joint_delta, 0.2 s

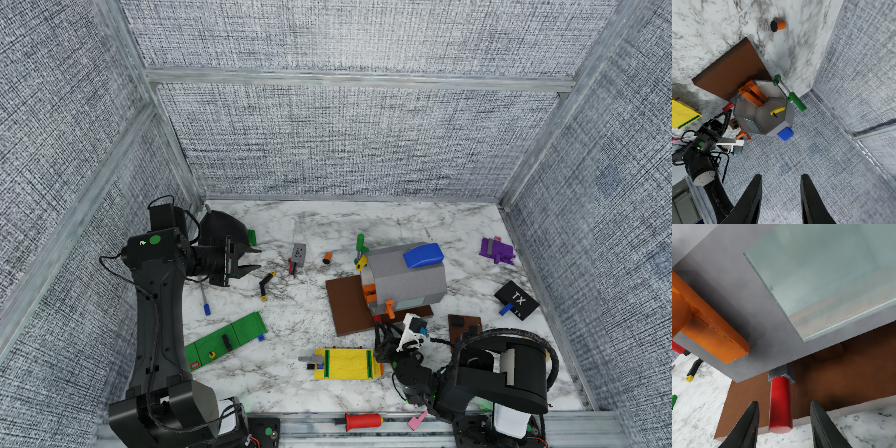R joints 68 108 14 75 50 47, 237 -56 62, 93 29 -21, 14 -85 -51, 37. L joints 17 80 87 -78 52 -67, 294 252 298, 41 -70 -58, 81 -1 59, 28. Camera -92 98 900, 63 -3 -78, -1 -100 3

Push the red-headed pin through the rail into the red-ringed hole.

R483519512506462491501
